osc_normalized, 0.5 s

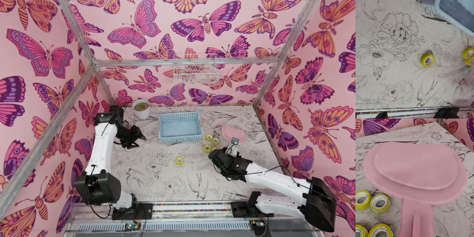R 263 -220 159, 81 -39 -44, -42 -91 3, 33. L 277 257 234, 15 -44 -89, 47 -76 46, 51. Camera -120 63 895, 64 0 -77, -1 -100 -1

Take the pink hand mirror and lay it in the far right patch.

[-0.037, -0.373, -0.107, 0.033, 0.065, -0.415, 0.40, -0.005, 0.000, 0.003, 0.000, 0.000, 0.000, -0.13]
